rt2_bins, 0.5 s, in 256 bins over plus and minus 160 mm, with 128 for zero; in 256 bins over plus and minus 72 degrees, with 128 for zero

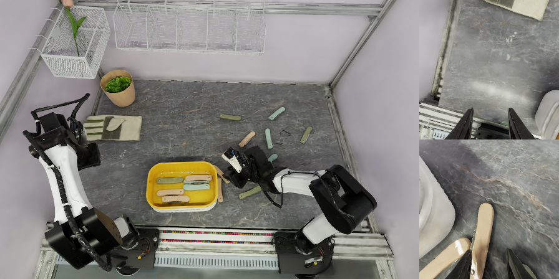R 254 -42 29, 29 64 -71, 80 -57 -19, 40. L 215 427 192, 23 8 -97, 31 -95 0, 40. Camera -96 43 936, 48 -1 -88, 2 -100 2

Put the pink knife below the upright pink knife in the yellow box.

0 128 128 128 128 128 128 144 128 128 128 128 128 128 147
